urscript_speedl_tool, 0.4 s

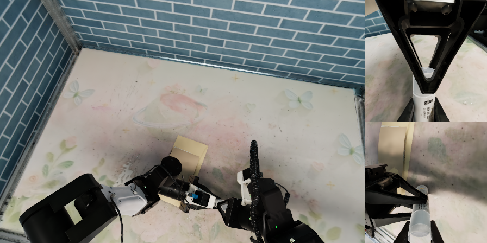R 113 683 53, -47 83 30, 85 52 -12, 24. L 91 714 69, 92 28 -27, -32 15 -93, 24. Camera 763, 0 91 42, 100 0 0

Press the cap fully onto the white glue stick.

speedl(in_tool([0.030, -0.028, -0.037, 0.07, 0.10, -0.01]), a=5) # right
rq_move(211) # right
speedl(in_tool([-0.010, -0.009, -0.008, 0.05, -0.03, -0.03]), a=5) # left
rq_move(221) # left
